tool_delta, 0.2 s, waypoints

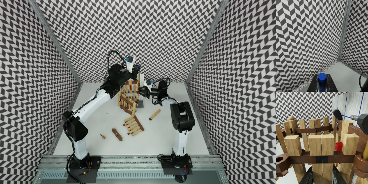R -6 651 546, -99 0 11, 11 2 99, 25. L -2 457 586, 65 0 76, 76 0 -65, 11. Camera 887, -1 77 63, 100 1 0

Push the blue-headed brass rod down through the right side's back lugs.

R500500500500500500475 L498501499500502500489
